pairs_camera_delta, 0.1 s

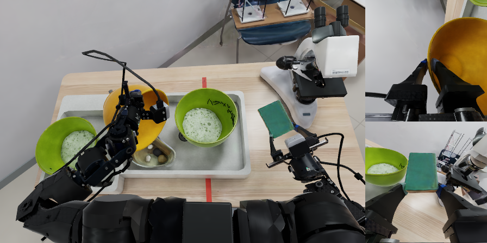R 287 23 694, -24 -75 61, 87 -45 -21, 55. L -129 -81 679, 3 -63 78, 3 78 63, 5. Camera 864, -9 -43 -90

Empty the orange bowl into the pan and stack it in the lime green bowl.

R: position x=+0 y=+0 z=+0 grip=-42 | L: position x=-10 y=-20 z=-4 rotation rx=-2.5 ry=+7.3 rz=-5.5 grip=-5
